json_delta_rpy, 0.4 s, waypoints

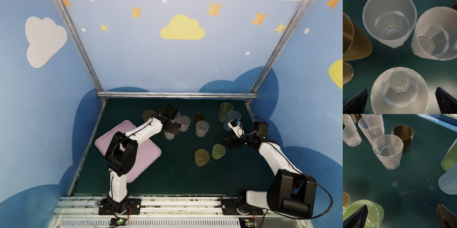R 338 -281 133, 59 48 -65, 64 -77 0, 97. L 416 58 102, 46 -18 -87, -35 -94 1, 98. Camera -115 65 879, 64 -1 -77, 0 -100 2

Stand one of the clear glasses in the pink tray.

{"right": {"position": {"x": 0.7, "y": -0.7, "z": 0.1}, "rotation": {"roll": -0.1, "pitch": -0.3, "yaw": -0.7}}, "left": {"position": {"x": 0.4, "y": 2.4, "z": -20.3}, "rotation": {"roll": 0.1, "pitch": 0.0, "yaw": 0.3}}}
